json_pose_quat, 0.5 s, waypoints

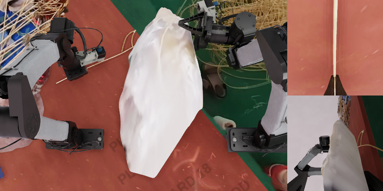R 341 -52 116, 14 99 -1, -3 0 -100, 92. L 241 302 20, -3 0 -100, -91 -42 2, 4. Camera 5 7 876, 17 8 -98, 0 -100 -8
{"right": {"position": [0.341, -0.052, 0.116], "rotation": [0.704, -0.707, 0.062, -0.038], "gripper": 0.092}, "left": {"position": [0.241, 0.302, 0.020], "rotation": [0.006, 0.842, -0.540, -0.012], "gripper": 0.004}}

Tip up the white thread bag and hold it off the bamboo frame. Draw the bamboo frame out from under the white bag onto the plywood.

{"right": {"position": [0.345, -0.053, 0.092], "rotation": [0.698, -0.712, 0.059, -0.041]}, "left": {"position": [0.223, 0.342, 0.029], "rotation": [-0.001, 0.943, -0.334, -0.005], "gripper": 0.000}}
